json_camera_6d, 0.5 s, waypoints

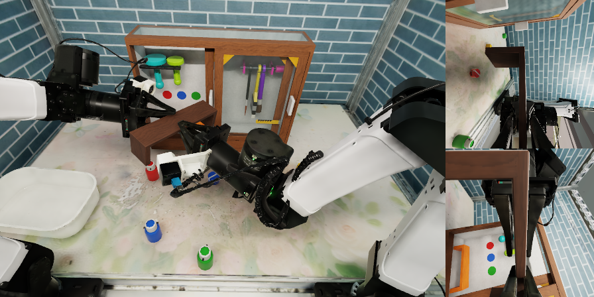R -80 -43 464, -74 -58 35, 21 -69 -69, 8. L -113 -70 480, 97 11 22, 23 -68 -69, 21. Camera 522, 3 -74 -68
{"right": {"position": [-0.080, -0.043, 0.464], "rotation": [-0.641, 0.439, -0.630, 0.213, -0.687, -0.695], "gripper": 0.008}, "left": {"position": [-0.113, -0.070, 0.480], "rotation": [-0.077, -0.724, 0.686, 0.232, -0.682, -0.693], "gripper": 0.021}}

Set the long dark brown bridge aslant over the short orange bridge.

{"right": {"position": [-0.088, -0.044, 0.472], "rotation": [-0.656, 0.435, -0.617, 0.200, -0.688, -0.698], "gripper": 0.000}, "left": {"position": [-0.181, -0.112, 0.455], "rotation": [-0.167, -0.719, 0.674, 0.232, -0.693, -0.682], "gripper": 0.022}}
